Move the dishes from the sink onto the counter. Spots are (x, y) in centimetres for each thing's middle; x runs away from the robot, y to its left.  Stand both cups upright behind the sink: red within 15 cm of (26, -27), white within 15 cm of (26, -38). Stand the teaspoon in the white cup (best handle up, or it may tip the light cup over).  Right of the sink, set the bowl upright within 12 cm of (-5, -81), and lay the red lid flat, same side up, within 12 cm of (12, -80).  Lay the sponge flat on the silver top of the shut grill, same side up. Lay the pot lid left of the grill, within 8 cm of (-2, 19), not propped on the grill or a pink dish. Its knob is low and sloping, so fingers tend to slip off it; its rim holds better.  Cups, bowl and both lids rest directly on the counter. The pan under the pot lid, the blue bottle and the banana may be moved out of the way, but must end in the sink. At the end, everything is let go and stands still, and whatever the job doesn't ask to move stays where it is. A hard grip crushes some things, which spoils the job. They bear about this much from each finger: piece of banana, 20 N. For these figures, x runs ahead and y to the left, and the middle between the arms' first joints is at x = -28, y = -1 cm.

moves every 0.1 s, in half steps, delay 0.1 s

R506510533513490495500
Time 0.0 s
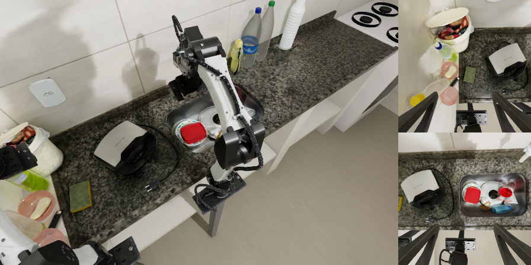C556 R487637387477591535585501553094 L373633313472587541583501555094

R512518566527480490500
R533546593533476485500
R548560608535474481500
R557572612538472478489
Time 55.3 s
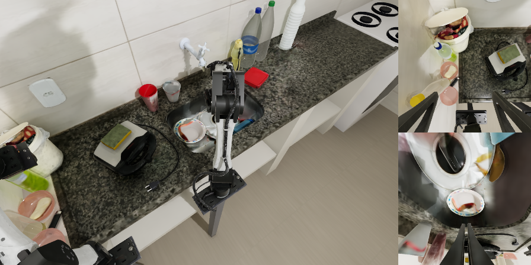C556 R509697417472596500526508404005 L373633313473587541583500555094

R438428506571428506500
R426436514571424501500
R419440518569424498500
R412442526570424492500
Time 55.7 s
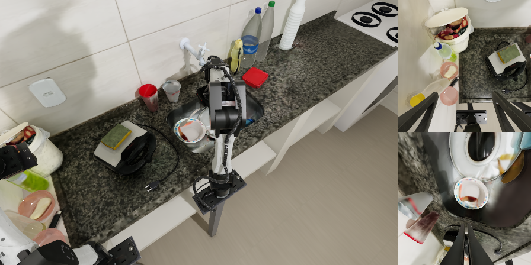C556 R500686414469594518555533423005 L373633313473587541583500555094

R408438528572424491500
R408436535574424490500
R411432542579426490500
R416426556581428491500
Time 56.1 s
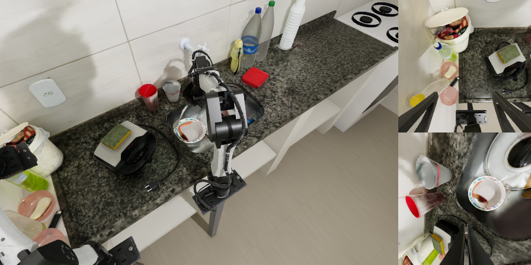C556 R485678414464588531579547461005 L373633313473587541583500555094

R418420564585430489500
R424406583590434491500
R426392596594434493500
R433380617596438494500
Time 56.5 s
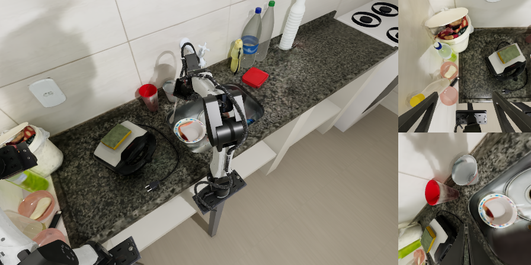C556 R474671419457578544588547503005 L373633313473587541583500555094

R435370634601440494500
R445384640594448493500
R458398635587456493500
R472416610570466495500
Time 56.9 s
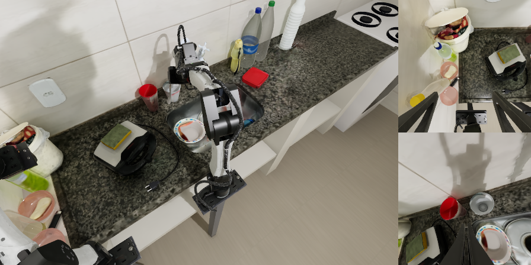C556 R465658435447562558585535540005 L373633313473587541583500555094

R483426588560474498500
R492440563546480501500
R495448550538486503500
R494456540531488504500
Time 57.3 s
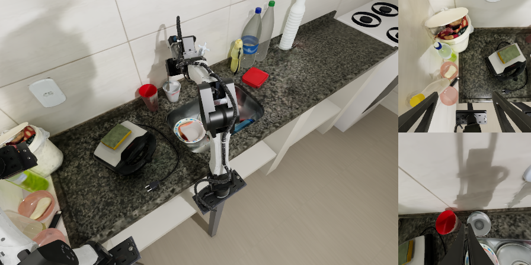C556 R463652444443553562581524554005 L373633313473587541583500555094

R495460534527490504500
R496462531525492505500
R498464530525492505500
R498464530523492506500
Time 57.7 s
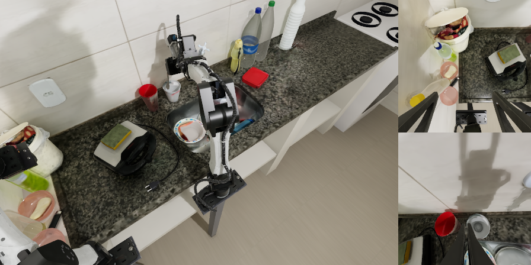C556 R462652445442552563580523555005 L373633313473587541583500555094

R498466530522492504500
R499468528521494505500
R497470520518496504500
R496474514514498504500
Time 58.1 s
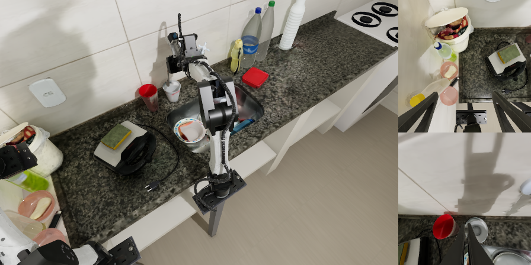C556 R463650448440548564578521559005 L373633313473587541583500555094

R498482508510500502500
R498490505
R501496502
hold
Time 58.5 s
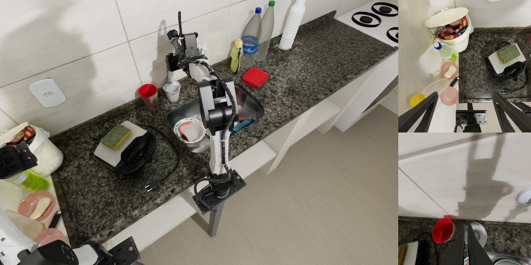C556 R462647449438544566577518560005 L373633313473587541583500555094

hold
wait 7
R504516512505498493500
R506528524513494486500
R507556526513494486500
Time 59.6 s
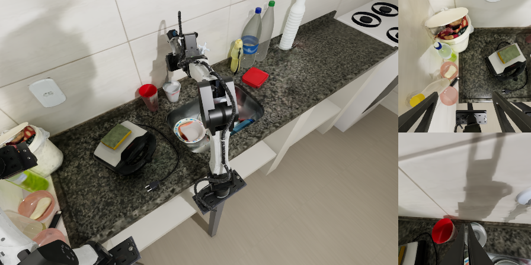C556 R462647449438543566577517561005 L373633313473587541583500555094

R506580524510496488500
R508600511505498493500
R508616502
R507612501498500496500
